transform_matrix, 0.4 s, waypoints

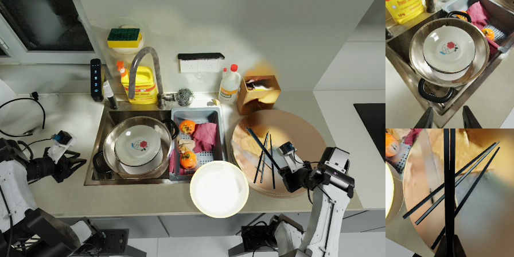R 194 -343 335, 52 24 -82, 43 -90 1, 8. L 232 351 386, 54 -50 -67, -67 -74 1, 35. Camera -89 -13 1059, 54 -2 -84, -2 -100 1
right matrix: 0.740 0.433 0.516 0.194 0.363 -0.901 0.235 -0.343 0.566 0.014 -0.824 0.335; gripper: 0.008
left matrix: 0.503 -0.672 0.544 0.232 -0.446 -0.741 -0.502 0.351 0.740 0.010 -0.672 0.386; gripper: 0.035

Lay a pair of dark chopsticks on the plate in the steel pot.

right matrix: 0.682 0.528 0.506 0.228 0.429 -0.849 0.309 -0.199 0.593 0.007 -0.805 0.332; gripper: 0.000
left matrix: 0.503 -0.673 0.543 0.232 -0.446 -0.740 -0.503 0.351 0.740 0.011 -0.672 0.385
